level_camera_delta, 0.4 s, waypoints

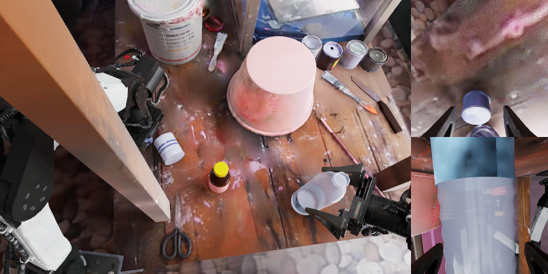R 234 586 132, -82 37 44, -49 -5 -87, 93. L -152 698 299, 2 100 0, 44 0 90, 55. Camera 718, 0 92 39, 100 0 0

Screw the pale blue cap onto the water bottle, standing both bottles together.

R501503505502500496483 L497501500500500502492
